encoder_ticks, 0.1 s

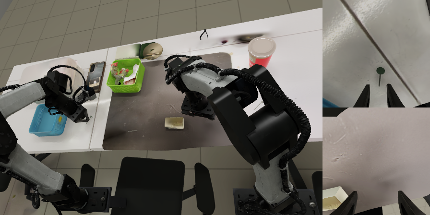R joints 33 109 74 -59 0 52, 274 -133 45, -5 -3 -100, -32 -95 5, 63. L joints 10 107 67 -51 0 45, 314 364 28, -2 -1 -100, -57 -82 2, 24. Camera -27 -189 717, 44 27 -86, 4 -96 -28
2423,3291,2895,1379,2046,2635,63,2158,3263,2811,1465,2050,2557,24

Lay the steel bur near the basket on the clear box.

2349,3235,2847,1402,2046,2627,57,2158,3263,2811,1465,2050,2557,24
